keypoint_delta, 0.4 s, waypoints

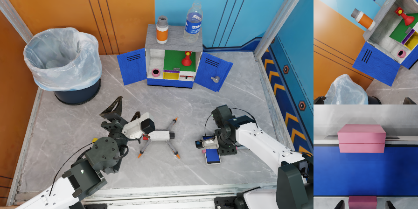R 274 831 236, 10 99 2, -7 -1 100, 43. L -86 553 281, 21 7 98, 54 82 -18, 84. Camera 860, 0 88 47, 100 0 0

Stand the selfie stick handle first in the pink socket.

R503513499500500496500500505 L500500500502504499497497501
